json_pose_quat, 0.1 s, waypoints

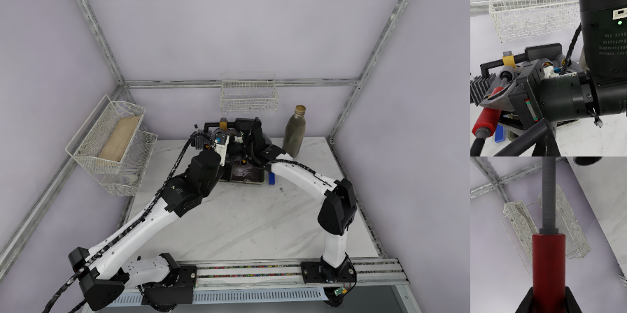R 392 135 321, 36 88 -30, -44 -12 -89, 24. L 307 79 371, 87 -34 -35, -37 -93 -1, 0. Camera -118 58 881, 64 -1 -77, -2 -100 0
{"right": {"position": [0.392, 0.135, 0.321], "rotation": [0.590, -0.750, 0.299, -0.004], "gripper": 0.024}, "left": {"position": [0.307, 0.079, 0.371], "rotation": [0.104, 0.807, -0.158, 0.560], "gripper": 0.000}}

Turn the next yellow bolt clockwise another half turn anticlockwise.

{"right": {"position": [0.394, 0.132, 0.317], "rotation": [0.588, -0.751, 0.300, -0.015], "gripper": 0.000}, "left": {"position": [0.326, 0.109, 0.398], "rotation": [0.100, 0.804, -0.145, 0.568]}}
